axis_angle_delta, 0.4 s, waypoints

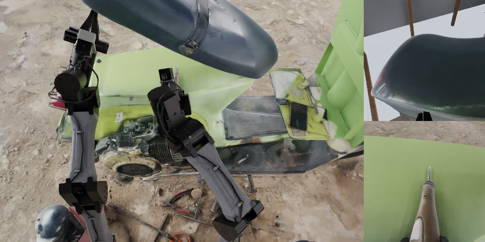R 408 -18 389, 95 -8 -32, -1 -98 21, 27. L 458 172 627, 50 -35 79, -1 -91 -41, 0. Camera -108 -12 965, 58 -4 -82, -2 -100 3

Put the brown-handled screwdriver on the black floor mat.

right position: -14.5 -8.1 0.8; rotation: 0.42 -0.88 -0.21 15.9; gripper: 2.1
left position: 0.0 -1.1 -0.3; rotation: 0.61 0.22 -0.76 2.6
